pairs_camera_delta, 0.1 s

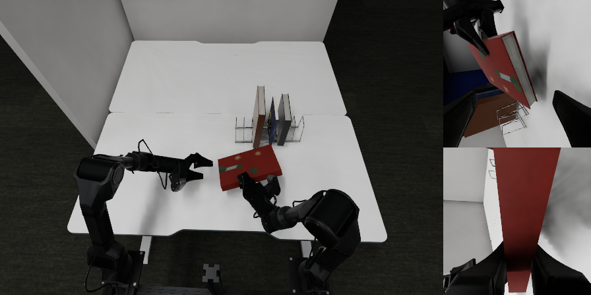R 78 119 933, -35 -44 83, 32 77 55, 27. L -64 86 956, 92 16 36, -39 52 76, 98. Camera 964, -2 -55 -84

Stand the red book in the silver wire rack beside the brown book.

R: position x=+1 y=-7 z=-12 rotation rx=+7.1 ry=+4.3 rz=-10.2 grip=-27 | L: grip=+1
